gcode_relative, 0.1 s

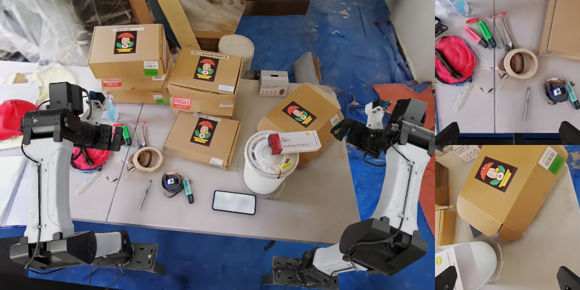R 368 -375 265, 56 21 -80, -17 -92 -36, 95. L 272 346 290, 42 1 -91, -1 -100 -2, 95. Camera -81 -5 916, 50 3 -86, 9 -100 2

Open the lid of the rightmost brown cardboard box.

T1 G91 G1 X7.8 Y-3.7 Z-5.1 A2.7 B-0.4 C-0.8 S94.6
